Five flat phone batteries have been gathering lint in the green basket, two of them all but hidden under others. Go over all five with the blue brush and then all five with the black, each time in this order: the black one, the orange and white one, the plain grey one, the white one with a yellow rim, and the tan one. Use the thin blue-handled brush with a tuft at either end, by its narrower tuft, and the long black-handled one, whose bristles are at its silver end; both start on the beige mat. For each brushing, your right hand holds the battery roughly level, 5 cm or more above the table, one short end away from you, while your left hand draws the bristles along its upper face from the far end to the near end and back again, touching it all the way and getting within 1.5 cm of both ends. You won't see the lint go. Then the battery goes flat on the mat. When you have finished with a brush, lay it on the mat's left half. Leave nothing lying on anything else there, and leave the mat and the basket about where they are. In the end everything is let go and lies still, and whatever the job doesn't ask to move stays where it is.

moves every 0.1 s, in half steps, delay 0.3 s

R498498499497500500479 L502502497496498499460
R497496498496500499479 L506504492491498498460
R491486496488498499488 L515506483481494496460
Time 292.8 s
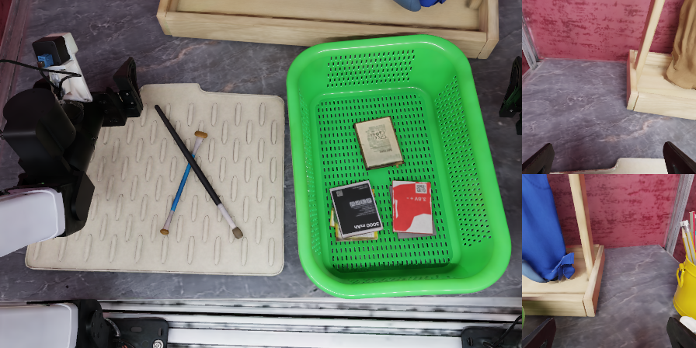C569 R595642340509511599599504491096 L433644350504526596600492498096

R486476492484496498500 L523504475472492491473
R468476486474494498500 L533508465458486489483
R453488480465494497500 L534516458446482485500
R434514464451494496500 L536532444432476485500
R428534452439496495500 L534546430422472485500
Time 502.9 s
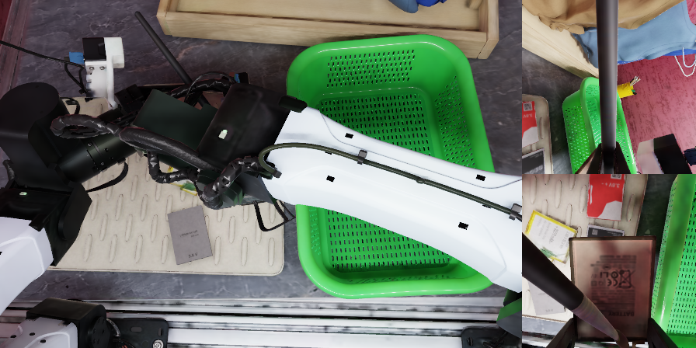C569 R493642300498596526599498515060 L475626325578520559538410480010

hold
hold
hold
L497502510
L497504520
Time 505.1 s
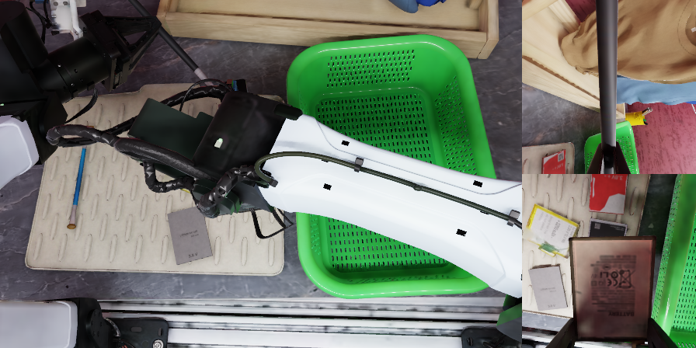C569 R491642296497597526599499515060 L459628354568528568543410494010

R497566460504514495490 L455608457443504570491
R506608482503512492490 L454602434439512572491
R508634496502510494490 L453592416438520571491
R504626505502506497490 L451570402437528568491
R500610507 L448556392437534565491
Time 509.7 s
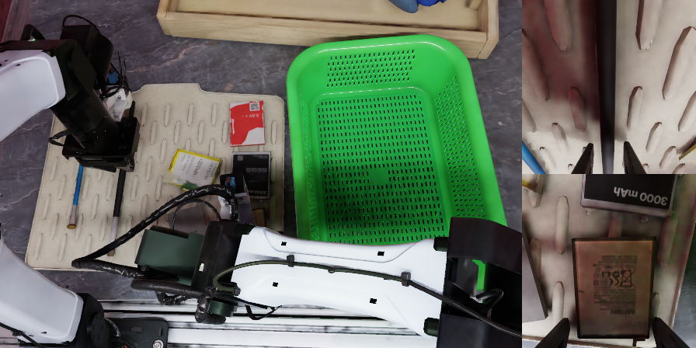C569 R487671280499596527599499510072 L436671317499599488600500496027

R502402501 L500394503
R507362500500496503500 L499370502
R516332499500494503500 L500366490
R548328506499492502500 L498398479
R578340515498488499500 L499430472491500498500
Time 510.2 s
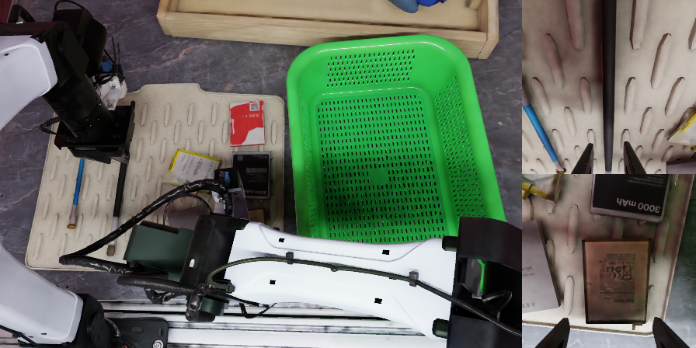C569 R486666280500596527599498510072 L436665319499599488600500496027

R625384530498486493500 L499462472490500500500
R649420537498482493500 L500478480493502500500
R662462540496480495500 L501486488
R660486538495476496500 L500488493
R646498538496472502500 L500490497
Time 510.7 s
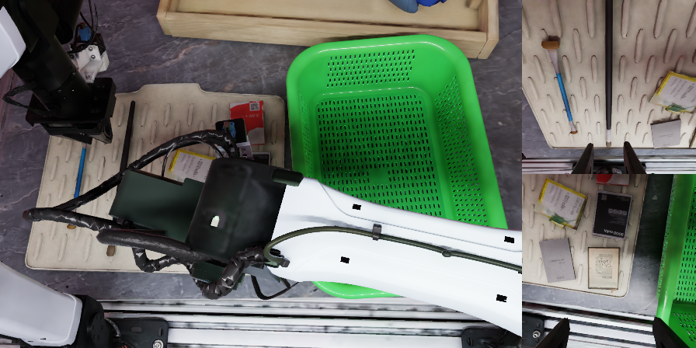C569 R495636285496596529599500513072 L436646319499599489600501496027

R634502541497470508500 L500490500
R612502537498470509500 L500490500
R592500533500470510500 L502492501
R556500521500472510500 L500494500
R533500512500474510500 L500494500
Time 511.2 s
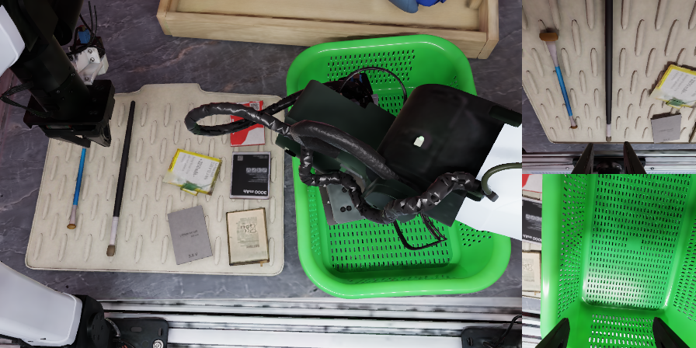C569 R530635295501597525598494519072 L436646318499599487600501496027

R506498502500478510500
R494498498502482511500
R489496495502488511500
R491496496502492511500
R491494496502494511500
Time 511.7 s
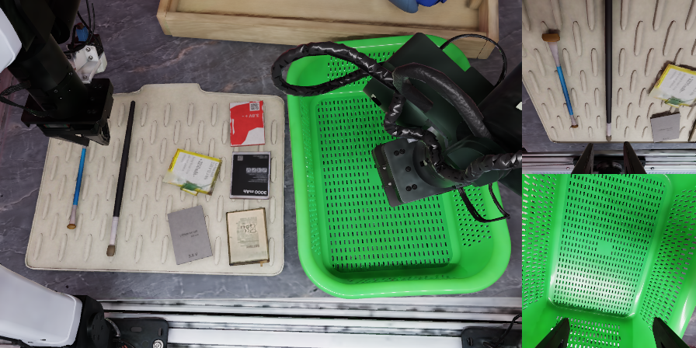C569 R542635299498597524596495528072 L436645318499599488600500496027

R494494495502496511500
R495494496501496508500
R496498499501498506500
R496502499
hold
